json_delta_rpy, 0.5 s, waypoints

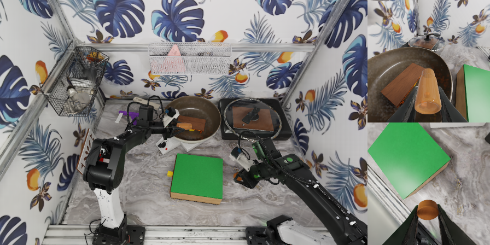R 194 -175 153, 18 42 -89, 68 -70 -19, 34. L 435 65 170, 26 -92 -31, -96 -29 5, 34. Camera -122 54 902, 62 0 -78, 0 -100 1

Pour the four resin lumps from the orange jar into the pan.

{"right": {"position": {"x": 3.9, "y": -40.2, "z": -68.8}, "rotation": {"roll": -17.2, "pitch": 7.9, "yaw": -22.9}, "grip": 0.00}, "left": {"position": {"x": -7.5, "y": 0.7, "z": -29.2}, "rotation": {"roll": 26.7, "pitch": 7.4, "yaw": 1.1}, "grip": 0.00}}
